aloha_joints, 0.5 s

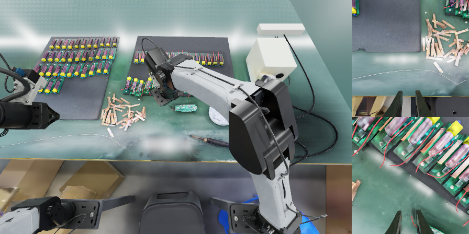R joints 39 132 110 -50 2 3, 411 11 47, 26 17 -95, 58 -81 2, 22. L joints 6 67 60 -59 2 6, 265 330 175, 41 0 -91, -1 -100 0, 19. Camera 81 -45 566, 43 2 -90, 2 -100 -1
[0.102, 1.167, 1.054, -1.036, 0.043, 0.099, 0.21, 0.673, 2.311, 1.916, -0.864, 0.031, 0.047, 0.24]

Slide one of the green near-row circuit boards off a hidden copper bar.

[0.102, 1.167, 1.054, -1.036, 0.043, 0.099, 0.22, 0.561, 2.278, 1.961, -0.866, 0.095, 0.213, 0.25]
